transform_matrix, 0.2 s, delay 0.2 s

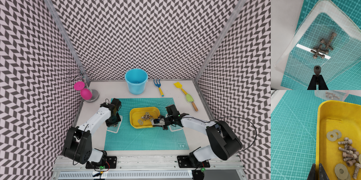R 225 -65 62, -2 79 -61, 98 14 15, 7. L 236 236 76, 2 5 -100, 40 -91 -4, 5. Camera -87 66 882, 63 1 -78, -1 -100 -2
right matrix: -0.206 0.978 -0.021 0.225 0.598 0.143 0.788 -0.065 0.774 0.150 -0.615 0.062; gripper: 0.007
left matrix: 0.915 0.403 0.025 0.236 0.401 -0.914 0.054 0.236 0.044 -0.040 -0.998 0.076; gripper: 0.005

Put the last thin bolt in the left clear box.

right matrix: -0.205 0.978 -0.019 0.225 0.598 0.141 0.789 -0.064 0.774 0.150 -0.615 0.062; gripper: 0.003
left matrix: 0.927 0.352 0.127 0.251 0.349 -0.936 0.047 0.239 0.135 0.001 -0.991 0.056; gripper: 0.000
